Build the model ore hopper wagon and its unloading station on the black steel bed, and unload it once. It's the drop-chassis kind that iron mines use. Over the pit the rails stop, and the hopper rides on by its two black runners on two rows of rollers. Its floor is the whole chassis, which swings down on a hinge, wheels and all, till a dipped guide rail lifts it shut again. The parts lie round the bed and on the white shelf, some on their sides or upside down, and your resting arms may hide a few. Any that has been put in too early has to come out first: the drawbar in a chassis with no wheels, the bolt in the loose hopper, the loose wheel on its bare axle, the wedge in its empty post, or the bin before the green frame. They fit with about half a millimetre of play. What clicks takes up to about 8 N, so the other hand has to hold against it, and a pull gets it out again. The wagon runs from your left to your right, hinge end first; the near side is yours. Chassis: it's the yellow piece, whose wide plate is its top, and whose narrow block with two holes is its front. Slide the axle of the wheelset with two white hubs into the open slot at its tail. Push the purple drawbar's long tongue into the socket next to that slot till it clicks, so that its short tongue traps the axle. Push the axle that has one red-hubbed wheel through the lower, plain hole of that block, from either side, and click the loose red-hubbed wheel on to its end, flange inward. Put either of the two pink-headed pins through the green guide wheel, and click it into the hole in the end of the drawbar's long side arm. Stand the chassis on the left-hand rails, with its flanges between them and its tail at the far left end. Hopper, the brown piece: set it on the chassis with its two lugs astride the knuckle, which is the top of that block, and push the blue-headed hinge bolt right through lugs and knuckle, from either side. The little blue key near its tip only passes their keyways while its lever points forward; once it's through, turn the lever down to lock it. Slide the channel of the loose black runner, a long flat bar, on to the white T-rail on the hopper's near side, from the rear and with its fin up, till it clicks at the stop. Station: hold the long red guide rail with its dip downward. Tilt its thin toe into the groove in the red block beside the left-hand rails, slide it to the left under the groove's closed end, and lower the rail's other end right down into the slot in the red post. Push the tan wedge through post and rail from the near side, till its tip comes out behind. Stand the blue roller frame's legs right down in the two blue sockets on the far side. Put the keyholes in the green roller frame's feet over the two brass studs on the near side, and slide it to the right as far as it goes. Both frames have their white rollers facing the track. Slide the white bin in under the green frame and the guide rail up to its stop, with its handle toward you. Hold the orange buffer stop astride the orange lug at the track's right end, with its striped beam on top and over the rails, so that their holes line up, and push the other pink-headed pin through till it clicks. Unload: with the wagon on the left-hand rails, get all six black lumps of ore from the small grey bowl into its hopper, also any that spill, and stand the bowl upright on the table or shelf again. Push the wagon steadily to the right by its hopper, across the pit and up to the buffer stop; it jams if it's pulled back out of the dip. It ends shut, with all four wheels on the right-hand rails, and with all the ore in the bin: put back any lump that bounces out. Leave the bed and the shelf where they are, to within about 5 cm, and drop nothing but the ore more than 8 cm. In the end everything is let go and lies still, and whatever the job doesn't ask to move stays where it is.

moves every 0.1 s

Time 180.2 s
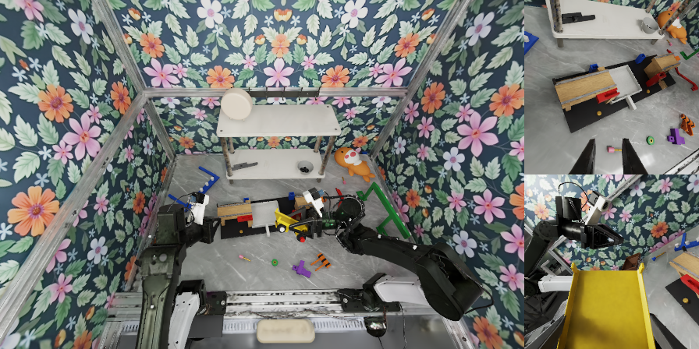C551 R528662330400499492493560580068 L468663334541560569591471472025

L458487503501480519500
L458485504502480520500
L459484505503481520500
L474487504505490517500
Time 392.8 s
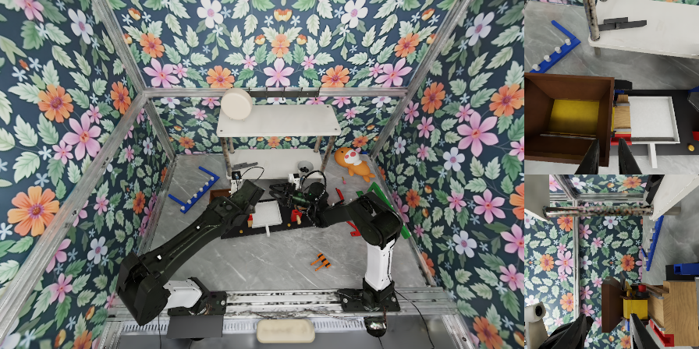C551 R515682378406499534499600499039 L487672359491571570599498514019

hold
L501501503501502499500
L502502506501503498500
L502503508501503498500
L502505508500504497500
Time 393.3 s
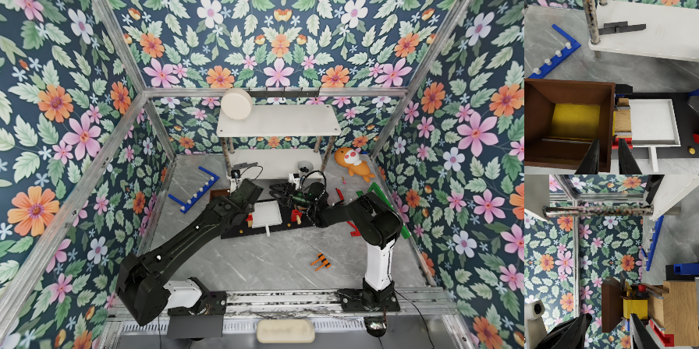C551 R515682378406499534499600499039 L486671361492570571599498514019

L503508506500504497500
L504510505499505497500
L504510505499505497500
L504508506500504497500
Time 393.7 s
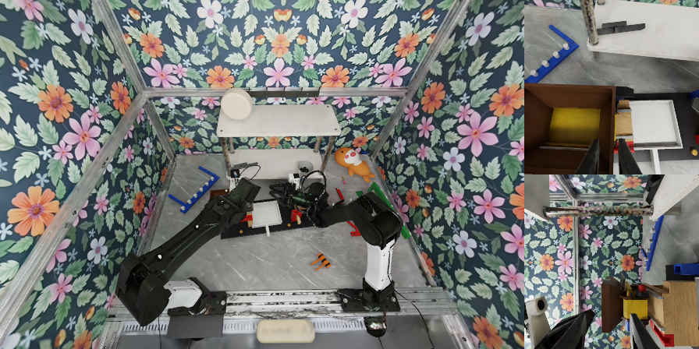C551 R515682378406499534499600499039 L485673362493571571599498512019

L503508506500504497500
L503509505500504497500
L503509505499503497500
L504509505499503497500
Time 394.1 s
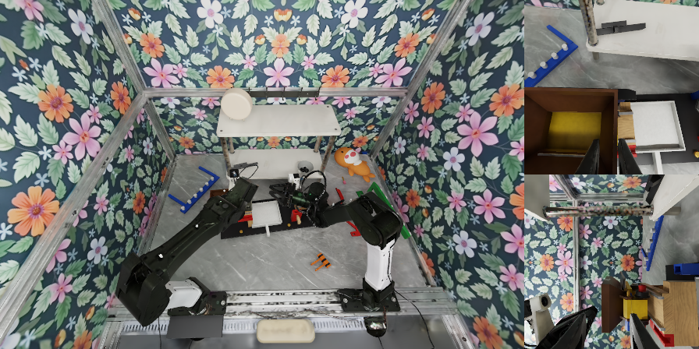C551 R515682378406499534499600499039 L485674364494571571599498511019

L504509506499503497500
L504511506499503497500
L505513506499503498500
L506514506499503498500
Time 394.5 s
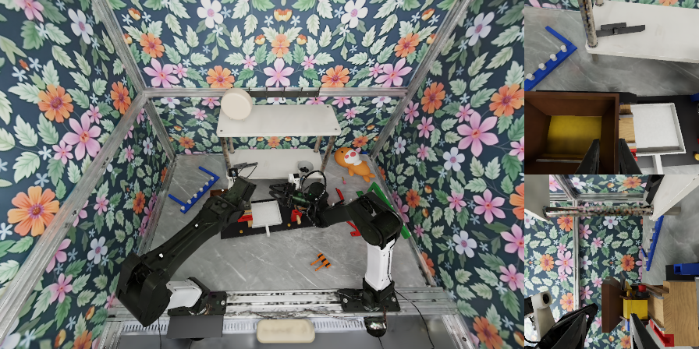C551 R515682378406499534499600499039 L484674365495570571599497510019

L506513507499503498500
L505514508498502498500
L505516508498502498500
L506516507498502498500
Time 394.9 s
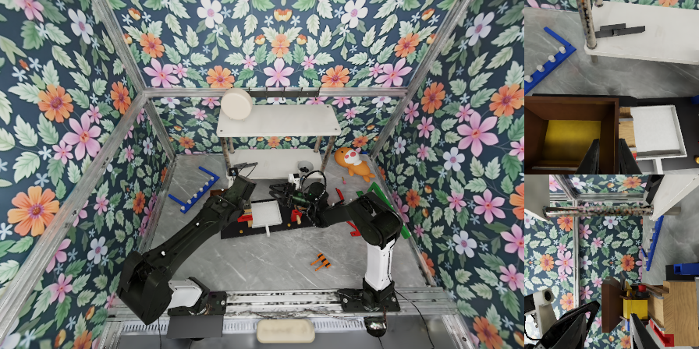C551 R515682378406499534499600499039 L484675366496570571599496510019

L507516504498503498500
L508516501498503499500
L507515501498503499500
L507514501498502499500
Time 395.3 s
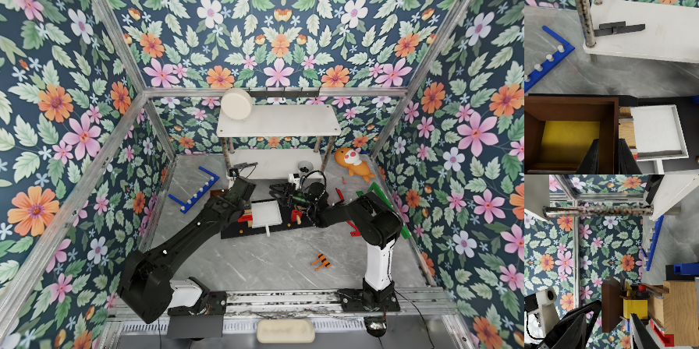C551 R515682378406499534499600499039 L484677367496570571599496509019

L506512502498502498500
L506512501498502498500
L506512501498502499500
L507512501498502499500
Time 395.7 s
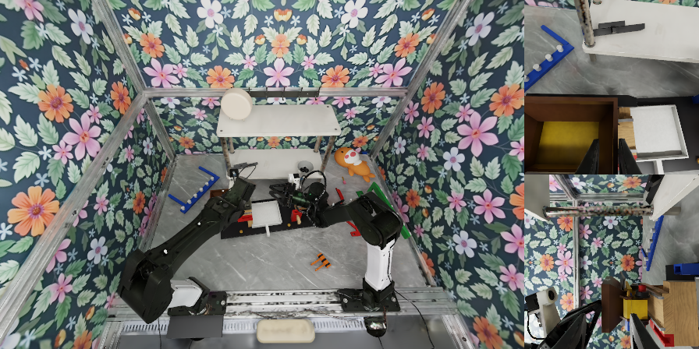C551 R515682378406499534499600499039 L485678367496570571599496509019

L505510501
L503506501
L502502500
L502499500
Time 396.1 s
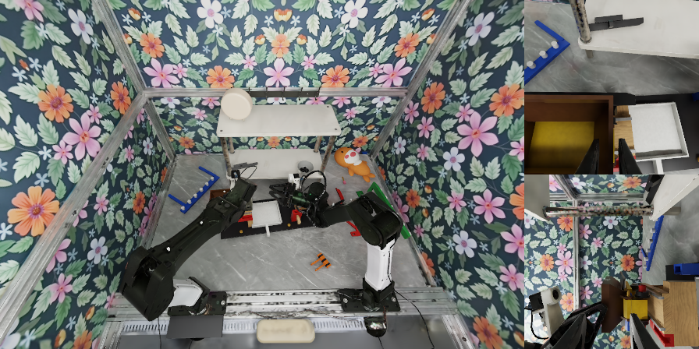C551 R515682378406499534499600499039 L486680367498571570600495508019

hold
hold
hold
L499500500500500500480
L499500500500500500480
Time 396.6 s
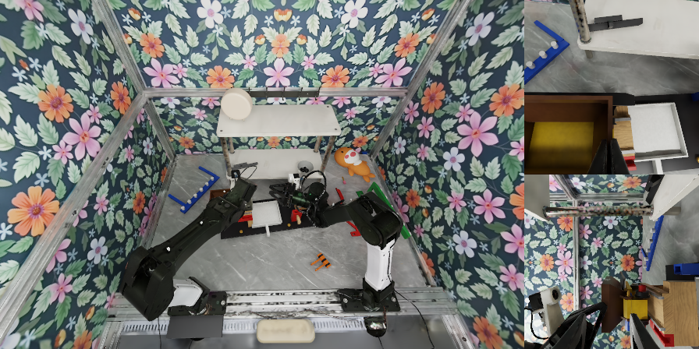C551 R515682378406499534499600499039 L486680367498571570600495508005

L500500500500500500494
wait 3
L498498501500499499497
L498496501500497499497
L497497503500495498497
L495498505500492497497
L495498505500492497497
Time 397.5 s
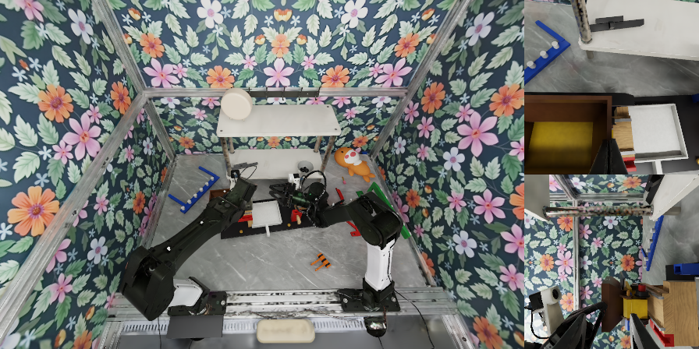C551 R515682378406499534499600499039 L485680367497571571599495510004

L497498504500493497497
L498499503500495497497
L498499502500496497497
L499499502500497497497
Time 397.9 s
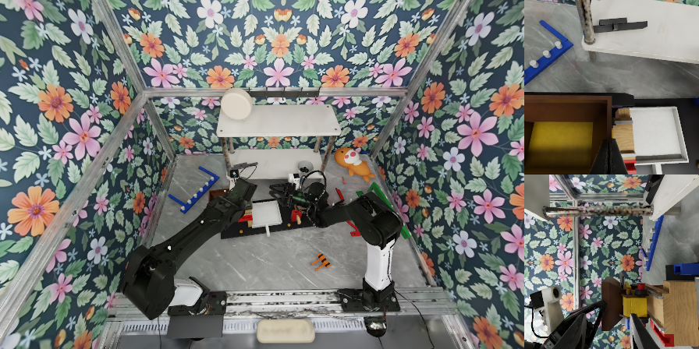C551 R515682378406499534499600499039 L485680368495571571599494512004

L499499502500497497497
L499499502500497498497
hold
hold
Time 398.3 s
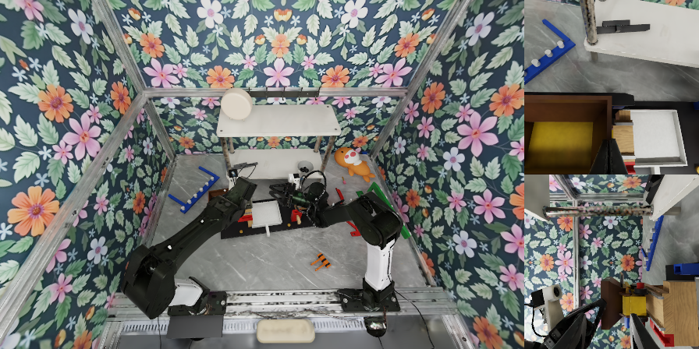C551 R515682378406499534499600499039 L484679368494570571599493515004

hold
hold
hold
L504500499
L507500498499502499497
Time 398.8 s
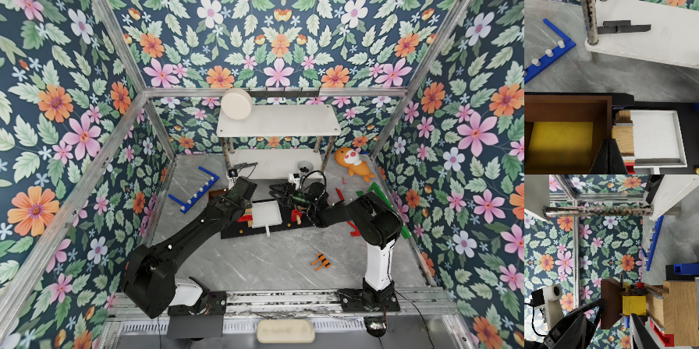C551 R515682378406499534499600499039 L484679368494570571599493516004

L506500498
L505500498
L505501498499501501497
L506502498499501502497
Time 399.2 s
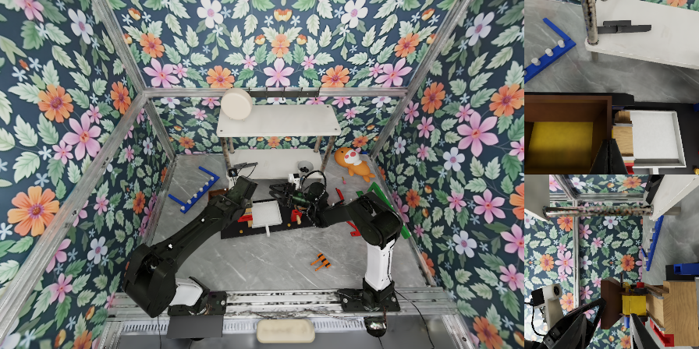C551 R515682378406499534499600499039 L485679369494571570598493516004

L506503498499501504497
L506504498499502504497
L505504498499502504497
L504504498499501504497
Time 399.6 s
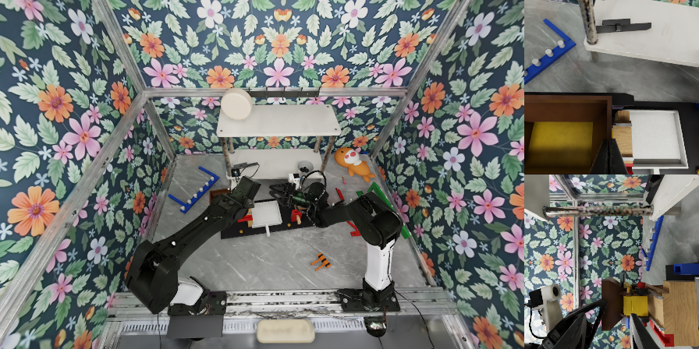C551 R515682378406499534499600499039 L486680369492571570599495516004

L504504498499501504497
L503503498499501503497
L502504497499502503517
L501504497499502503517
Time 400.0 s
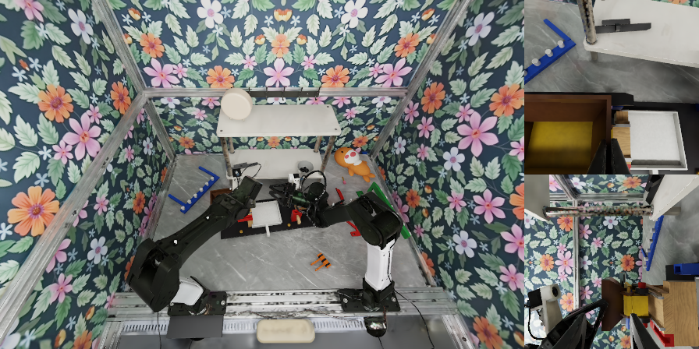C551 R515682378406499534499600499039 L487680369491571570599496517013

L498502491497501505513
L494498484497500506500
L489495480496499507500
L485491478497497507500
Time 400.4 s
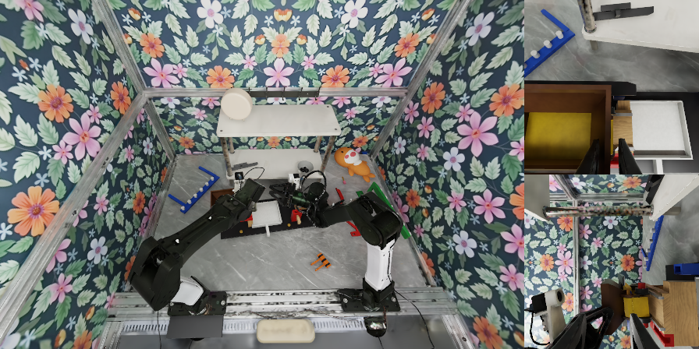C551 R515682378406499534499600499039 L487683365490574566599500516019

L494473479502499503500
L505457479506501498500
L506460485507501497500
L499471492506500499500
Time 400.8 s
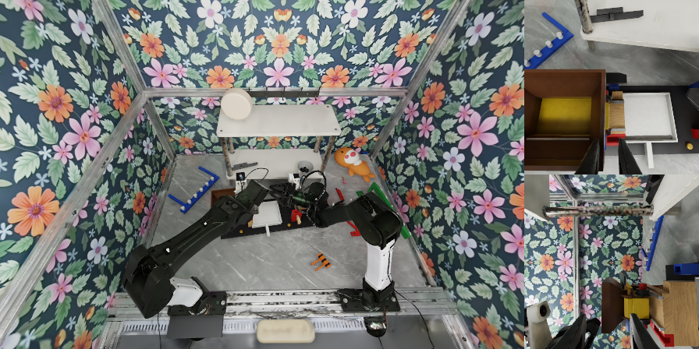C551 R515682378406499534499600499039 L490676360493573567599498513019

L493484497504498501500
L492489499503498502500
L492488500504498502500
L493487501504499502500
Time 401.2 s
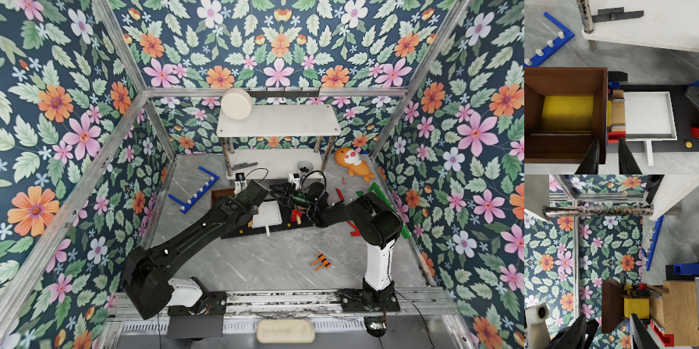C551 R515682378406499534499600499039 L490675359492574567599498514019

L494487501504499501500
L496489501503500500500
L498493501
L500498500
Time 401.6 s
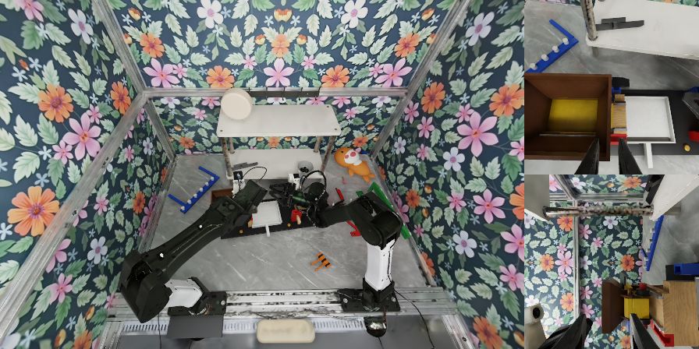C551 R515682378406499534499600499039 L489672359491571570599497515019

hold
hold
hold
R498497497494500498540 L491495490498498504500
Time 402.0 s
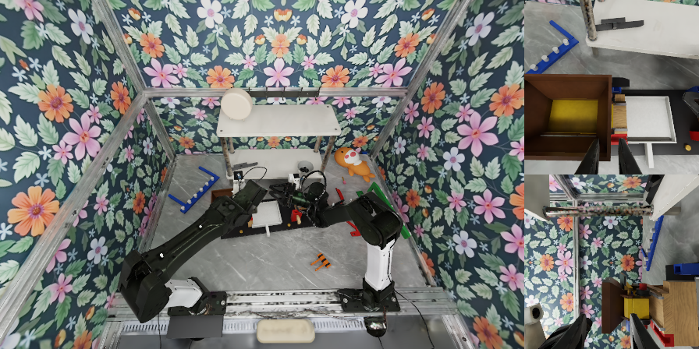C551 R515682378406500534499600499048 L488672359491571569599499514019

R496494494488500496540 L481489480496495507500
R496493493487499496537 L480489480496495507500
R498476488487499497516 L483489473503494502500
R500464486487500497509 L487492467509494498500
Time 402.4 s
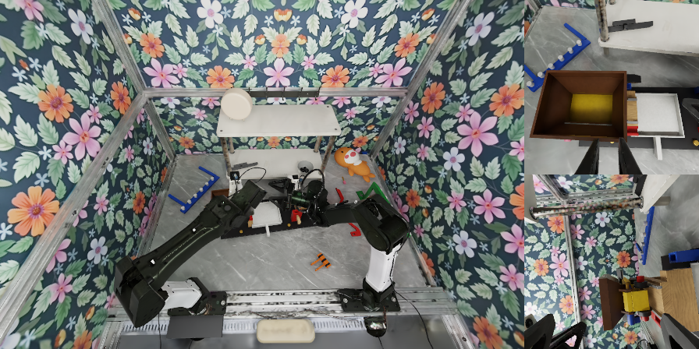C551 R514681375406508533504599488094 L485666354487570570599502517019

R501455483488500498500 L494505464511496497500
R502450481491500500500 L496520466510497499500
R502458484492500500500 L498527475508497501500
R504465484493501499500 L504535482507499501500
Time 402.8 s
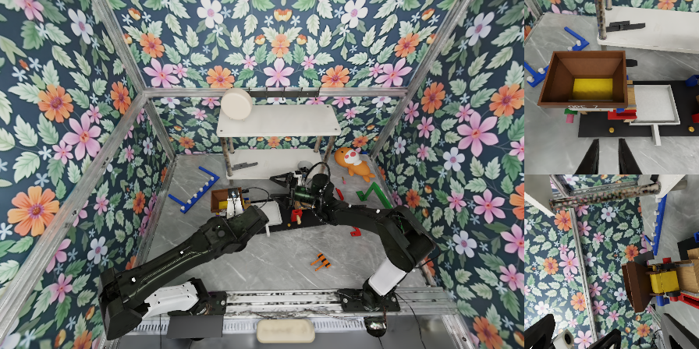C551 R515667370406509532504598482094 L486670342489563577599500513019

R505467484494501498500 L508537486507501500500
R506465483495501499500 L510538487507502499500
R510462486499502498500 L509539487505502500500
R515463488501504497500 L507540487504502502500
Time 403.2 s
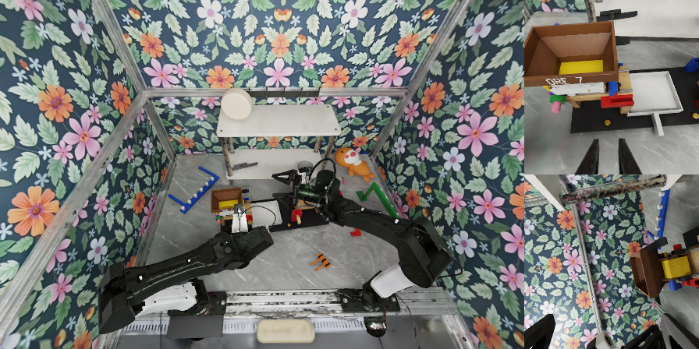C551 R517658366406512533505598480094 L489681337493559580600502507019

R515470491502504496500 L504536489503501502500
R521475497506507492500 L498539486499502507500
R526480503510509489500 L494542484496503511500
R523485503509507490500 L492536486496503510500
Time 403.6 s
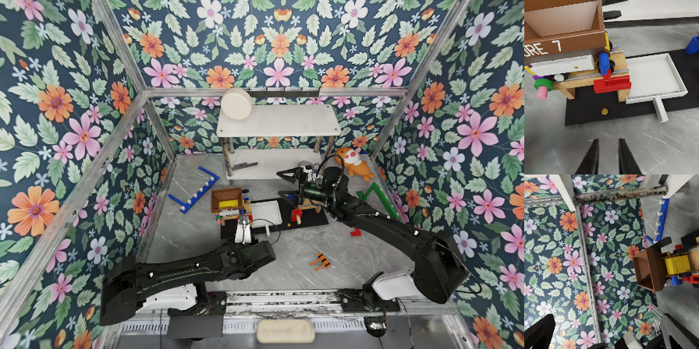C551 R522652364409516538510598484094 L491690332494560580600508501019

R529488509511509488500 L491526491497501508500
R533491514513510485500 L492516496499499504500
R538495517514512482500 L493512498499498503500
R540495517515512480500 L493512498499498503500
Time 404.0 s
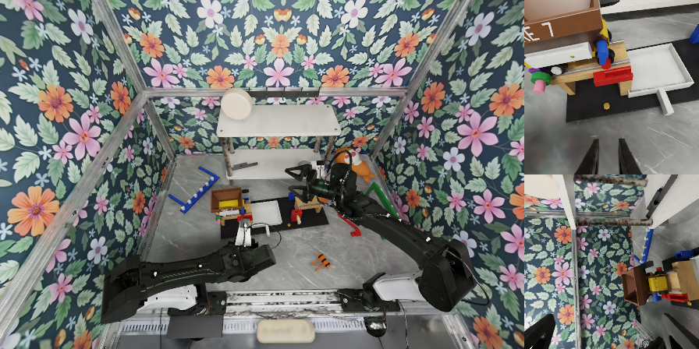C551 R531652369416523549523597493094 L490692331494560579599510500019

R541499513513511479500 L493512497499498503500
R542502512512510477500 L493512497499498503500
R543503509510509476500 L493511498499499503500
R544504507509508476500 L495507499
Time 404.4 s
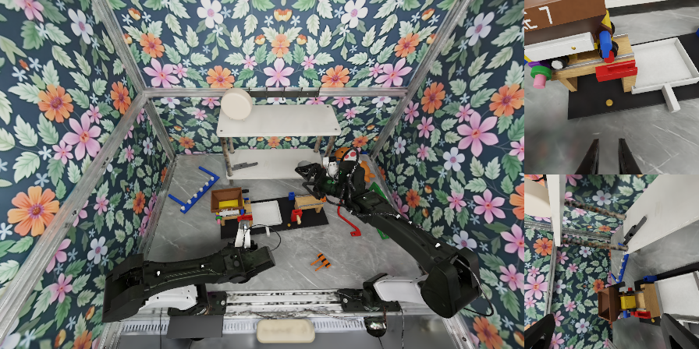C551 R543655373428535560543590499094 L489695330492561579599512501019

R544504503508507475500 L497502500
R545504500507506475500
R545504498506505474500
R546504496505504474500
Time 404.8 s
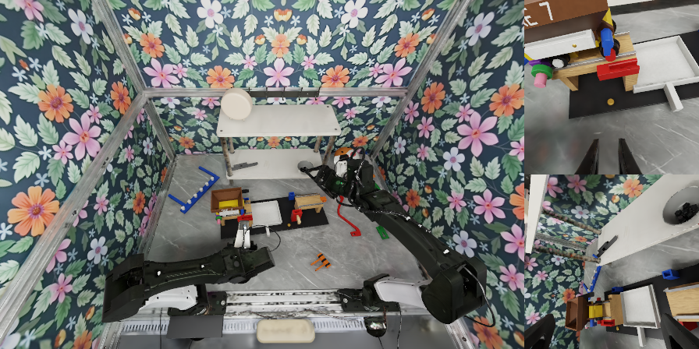C551 R556658375441547566563578501094 L489696330491561579599513501019

R546505493504503473500
R546505490503503473500
R545505486501502473500
R545504484500501473500
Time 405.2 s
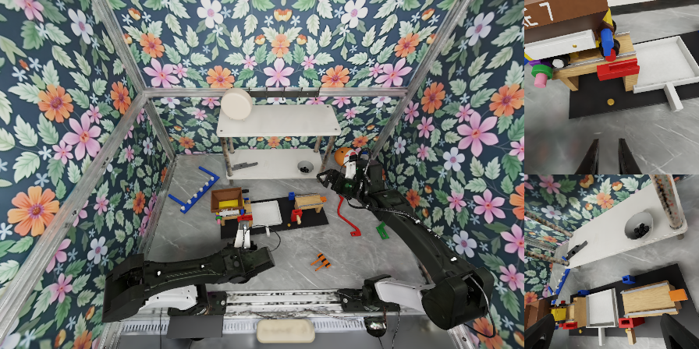C551 R569662374457558569581559501094 L489695330491561579599513501019

R545504482499500473500
R545505480497499473500
R544505476496498473500
R543504474495497473500
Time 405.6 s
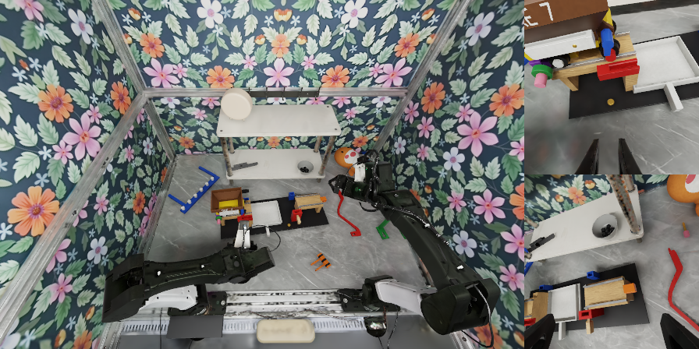C551 R582664370473568568593537500094 L489695330491561579599513501019

R540502473495496474500
R538500474495495475500
R529496481498491478500
R520492489502488481500
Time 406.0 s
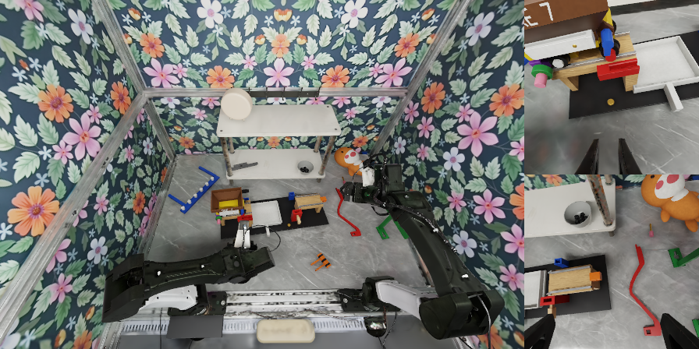C551 R592666365486575565599515505094 L489695330491561579599513501019

R500492502505482488500
R483492512507477493500
R468493520509475500500
R460494526510475504500
